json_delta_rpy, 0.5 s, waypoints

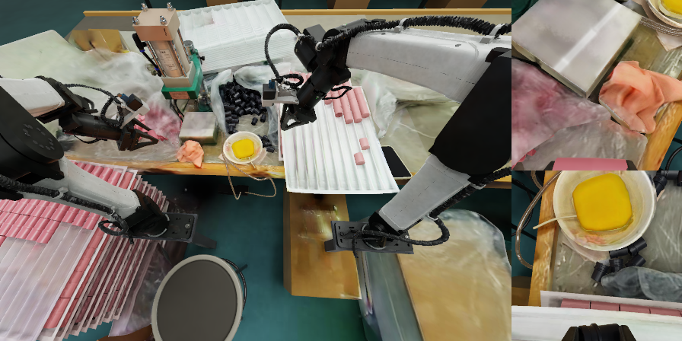R 285 -53 144, -6 47 -88, 100 9 -2, 26. L 255 363 104, 36 -58 -73, -81 -59 7, 41. Camera -86 1 555, 46 5 -89, 5 -100 -3

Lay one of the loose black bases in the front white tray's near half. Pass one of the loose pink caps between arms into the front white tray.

{"right": {"position": {"x": -70.0, "y": -95.8, "z": -11.2}, "rotation": {"roll": 1.0, "pitch": -0.6, "yaw": -3.3}, "grip": 0.17}, "left": {"position": {"x": -14.6, "y": -122.3, "z": 41.9}, "rotation": {"roll": -8.6, "pitch": -6.0, "yaw": -7.7}, "grip": 0.32}}
